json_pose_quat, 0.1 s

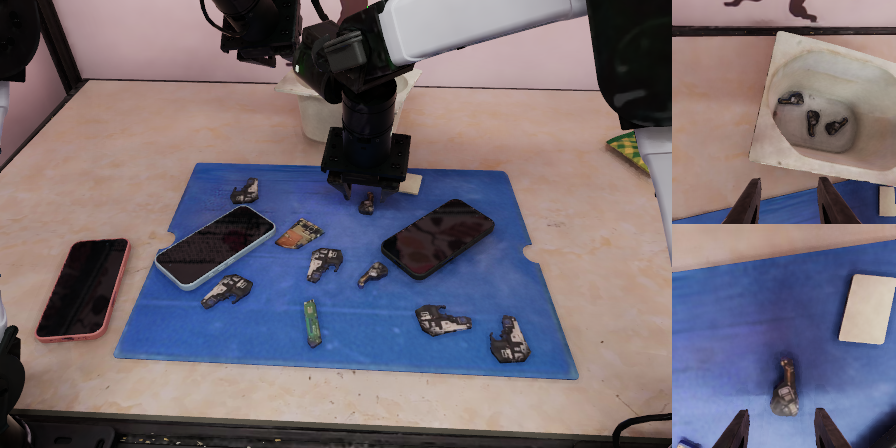R 358 -24 37, 28 -3 -96, -15 -99 -1, 41. L 512 99 159, 59 -24 -77, -16 -97 18, 35. Camera -154 -1 445, 74 3 -68, 4 -100 0
{"right": {"position": [0.358, -0.024, 0.037], "rotation": [0.003, 0.987, -0.073, 0.143], "gripper": 0.041}, "left": {"position": [0.512, 0.099, 0.159], "rotation": [0.111, 0.941, -0.049, 0.317], "gripper": 0.035}}

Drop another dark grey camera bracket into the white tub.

{"right": {"position": [0.352, -0.027, 0.008], "rotation": [0.016, 0.989, -0.064, 0.135], "gripper": 0.042}, "left": {"position": [0.512, 0.098, 0.162], "rotation": [0.110, 0.940, -0.049, 0.319], "gripper": 0.036}}
